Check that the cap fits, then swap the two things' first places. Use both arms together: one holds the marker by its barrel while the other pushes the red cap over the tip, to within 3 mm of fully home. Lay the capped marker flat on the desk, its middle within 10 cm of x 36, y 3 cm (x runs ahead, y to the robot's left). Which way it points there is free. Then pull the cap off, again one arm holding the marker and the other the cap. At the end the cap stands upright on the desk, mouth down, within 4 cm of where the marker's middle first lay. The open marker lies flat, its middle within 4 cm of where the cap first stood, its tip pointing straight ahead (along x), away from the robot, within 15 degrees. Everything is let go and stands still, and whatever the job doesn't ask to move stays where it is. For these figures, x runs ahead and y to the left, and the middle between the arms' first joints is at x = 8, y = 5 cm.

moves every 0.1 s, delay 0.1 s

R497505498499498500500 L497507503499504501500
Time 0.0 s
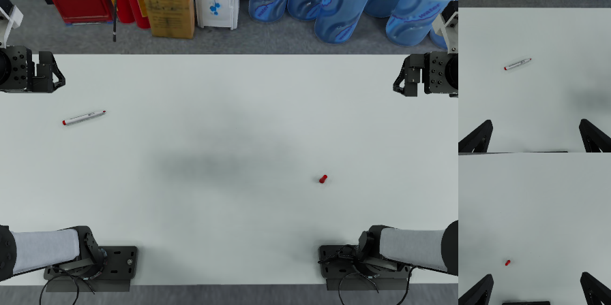C562 R587606340500590544600500499094 L411603338501587549600499500095

R494511495498496499500 L495514507498508502500
R490520491497493499493 L491526513496516503492
R486523488497490498493 L487535519494522504492
R481527486498486498489 L485541523494527504489
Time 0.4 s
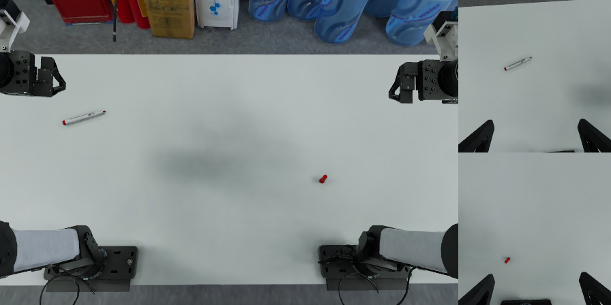C562 R586611339499592540600501501090 L409608340502589545600501493089

R479531485498484497493 L486543525494531505493
R477535484497483497489 L486543525495533505490
R477536485497482497492 L487542525496534505493
R477536486497482497489 L486543525496534505490
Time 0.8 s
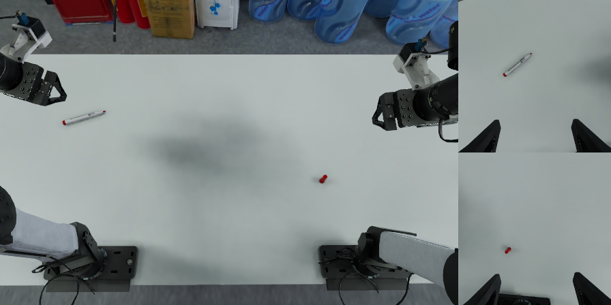C562 R580623332495594534599500516076 L403623347509593535594503467076

R478537486497482497493 L486544524495534505493
R478537486497482497489 L485544523495534505490
R478537485497482497492 L485543523495534504493
R478537485497482497489 L483539523496533505490
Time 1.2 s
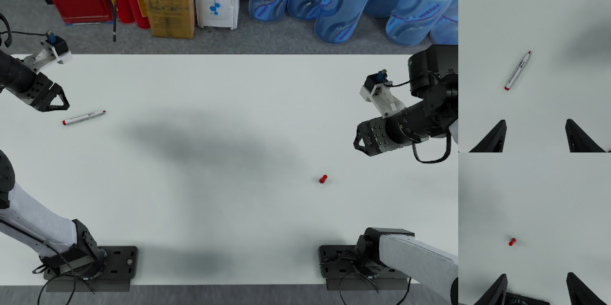C562 R572637327491596526594500533063 L398639354514596522580502439063

R478538485497482497493 L481538524496533505493
R480535487497484498491 L481538522495532506490
R482532488497485498494 L481539520494532506493
R485524491499488499493 L484534514494528505493
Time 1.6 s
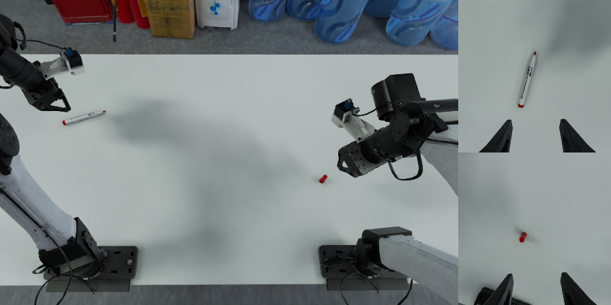C562 R566650321490598518587500549050 L392652363516598513557502418051

R487520493499489499500 L486528510494524504500
R492511496500493499500 L492515503496516502500
R496505498500496499500 L496506499497510501500
R498501499 L500500495497505500500
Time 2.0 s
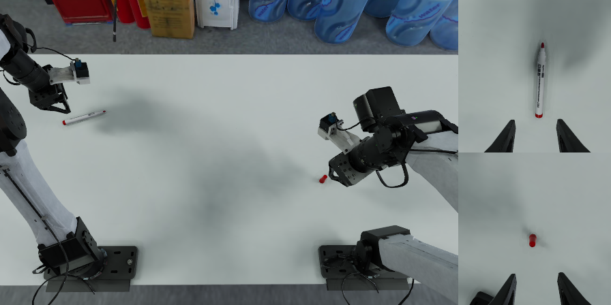C562 R562656319489598516583500556045 L387661368513599507539501408046

R499501497 L501499495497503499500
R499501496 L502499495497502499500
R499502496 L502500495497501498500
R499502496 L502501494497501498500
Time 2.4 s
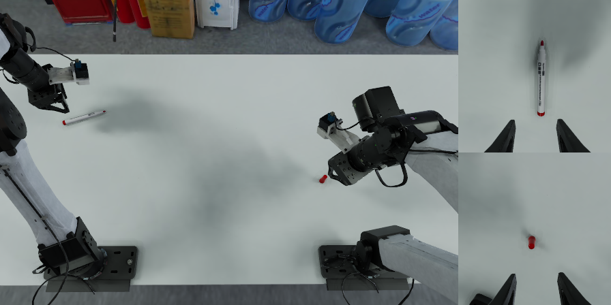C562 R562656319489598517582499557045 L387661368512599507536502407046

R500501496 L502502494497500498500
R500501496 L502502495
R501501497 L501502497
R500501498
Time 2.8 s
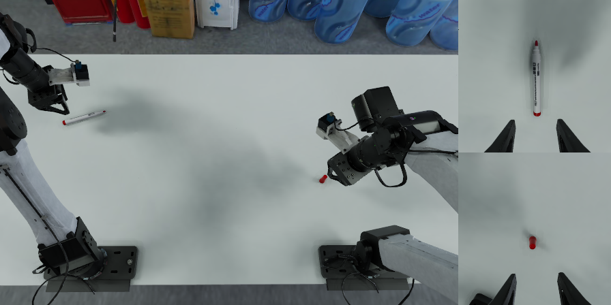C562 R562656319489598517582499558045 L387661366513599504535499406046

R501501498
R500501498
hold
hold
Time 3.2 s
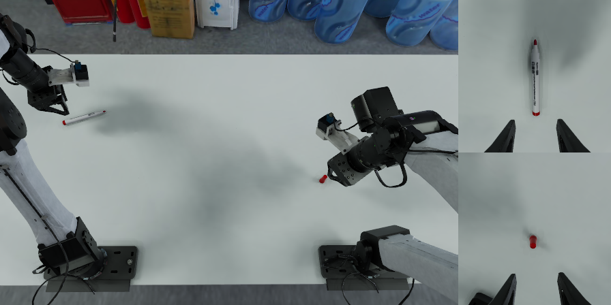C562 R562657319489598516582500558045 L387661366513599504535499407046

hold
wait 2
R499508501 L503508502
R498516502 L505515502
R496523505501500500492 L508523503500500500492
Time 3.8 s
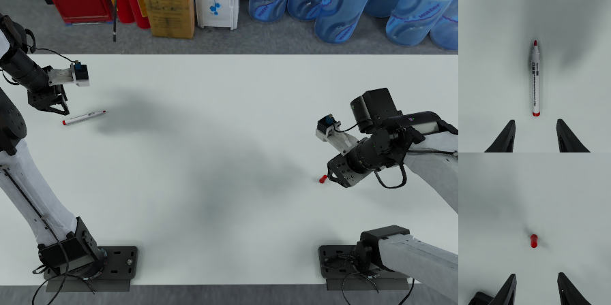C562 R562658318490598514581500558045 L387662366514599504536499407046

R495523509503500501492 L509526504500500500492
R494519513504501501495 L507524506
R494515514505502502500 L508520508
R495507514505502502500 L506512507
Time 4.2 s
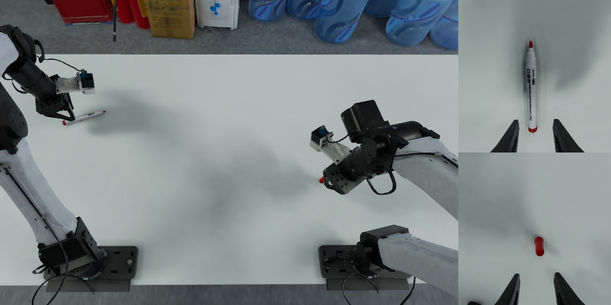C562 R561666316490599511580501560038 L389669365515599502536497407038

R496506512505502502500 L506510507
R496505511504502501500 L505509506
R496508509503502501500 L506511504
R497508509503502501500 L507512503
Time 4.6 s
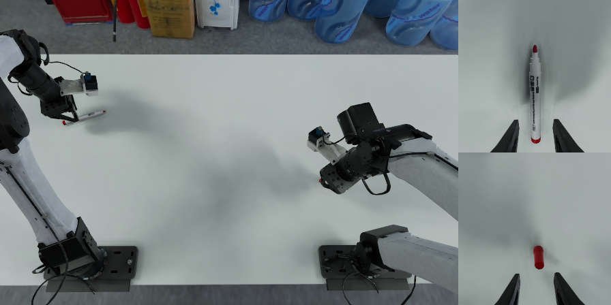C562 R560669318490599513580501560037 L389672367514599504536498407038

R497508509503502501500 L507512503
R497507509503502501500 L507511504
R497504508503502501500 L506508504
R498501508503502501500 L505506503
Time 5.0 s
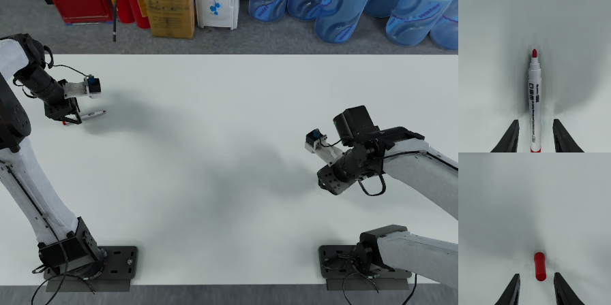C562 R560672318490599512580501560037 L390674367514599504536498407038

R498500507503502501500 L504504502
R498499506503502501500 L504503502
R499499506502502501500 L505503501
R499499505 L505503501
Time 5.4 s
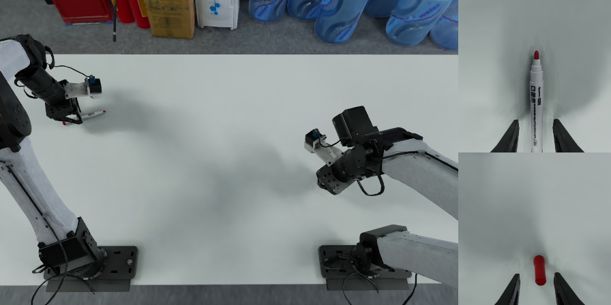C562 R559672319490599513580500559037 L390675367514599504536499407038

R499499505 L504503501
R499499504 L502501501
R500499503
hold
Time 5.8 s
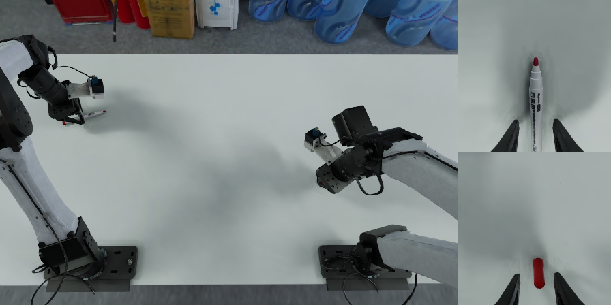C562 R559672320490598515581500559037 L391676367514599504536499407038

hold
hold
R500499501501500500462 L500500499500499500462
R500499501501500500462 L500500500500499500462
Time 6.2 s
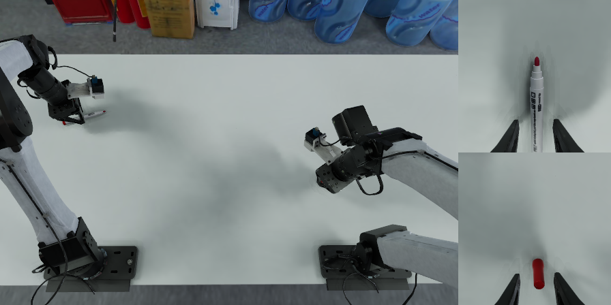C562 R559672320489598515581500558027 L391676368514599504536499407027

R500499501501500500484 L501500500500499500485
R500499501500500500488 L501500500500500500490
R500499501500500500488 L501500500500500500490
R499499501500500500488 L501500500500500500490
R499492501 L502487500
R499485501 L502474499
R498472502500500501490 L520461493502499496490
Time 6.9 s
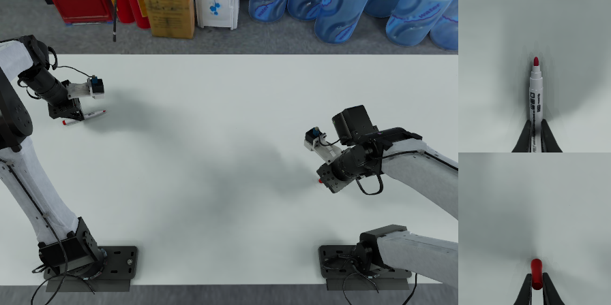C562 R559672320489598515581500558013 L392675367514599504537498407011

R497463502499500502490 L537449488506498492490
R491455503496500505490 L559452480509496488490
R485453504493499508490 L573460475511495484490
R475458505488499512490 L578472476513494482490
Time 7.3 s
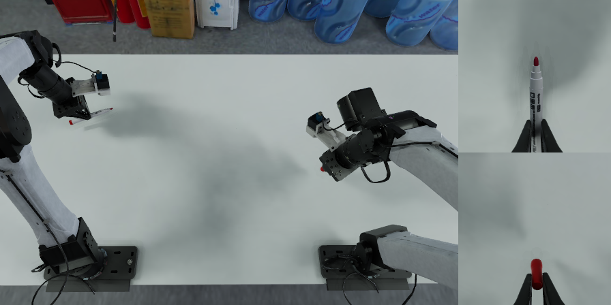C562 R557660325487598518581500559013 L404667362521598506538497408011

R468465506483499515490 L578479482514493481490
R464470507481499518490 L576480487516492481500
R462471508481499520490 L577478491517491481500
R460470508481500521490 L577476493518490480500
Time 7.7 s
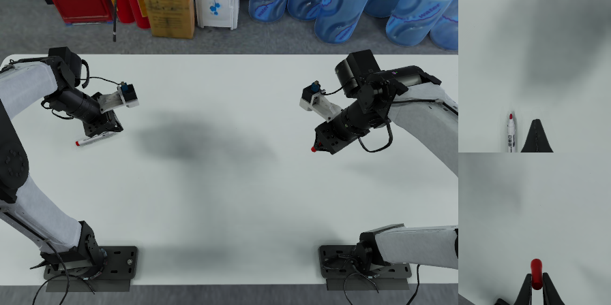C562 R548648332475596508580516559013 L429665349537592512541496409000

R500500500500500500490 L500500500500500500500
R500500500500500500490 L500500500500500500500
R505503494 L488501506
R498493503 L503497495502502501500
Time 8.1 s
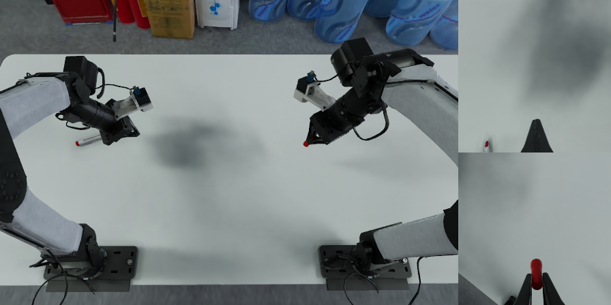C562 R545646334469595502579524557013 L438666346543589515544493411000

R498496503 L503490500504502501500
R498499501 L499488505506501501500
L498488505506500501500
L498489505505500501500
